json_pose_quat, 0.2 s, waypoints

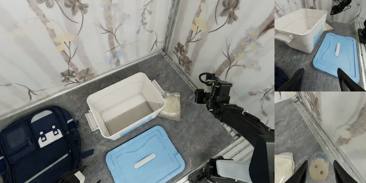R 324 -500 96, 62 -38 -69, -52 -85 0, 54. L 228 135 177, 33 -85 -41, -93 -37 2, 70. Camera 145 -9 787, 44 -24 -87, -48 -88 0
{"right": {"position": [0.324, -0.500, 0.096], "rotation": [0.106, 0.883, -0.249, 0.382], "gripper": 0.054}, "left": {"position": [0.228, 0.135, 0.177], "rotation": [0.311, 0.697, -0.468, 0.446], "gripper": 0.070}}

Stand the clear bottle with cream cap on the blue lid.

{"right": {"position": [0.329, -0.500, 0.089], "rotation": [0.104, 0.887, -0.241, 0.379], "gripper": 0.049}, "left": {"rotation": [0.311, 0.696, -0.469, 0.446]}}
